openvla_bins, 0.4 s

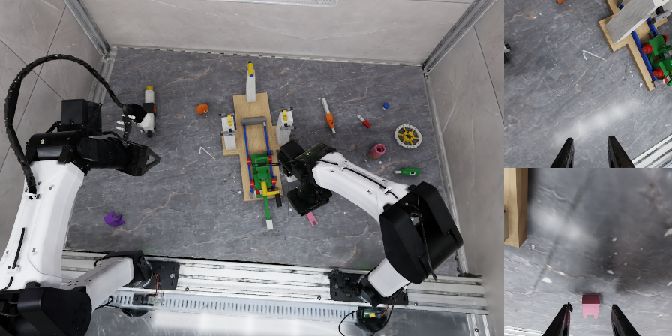R 158 114 814, 9 53 84, 88 -43 17, 39. L -249 -24 693, 38 2 93, 89 26 -37, 31. Camera 829, 1 -34 -94

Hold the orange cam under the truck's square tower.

142 115 109 140 122 149 107 140 95 157 129 127 163 85
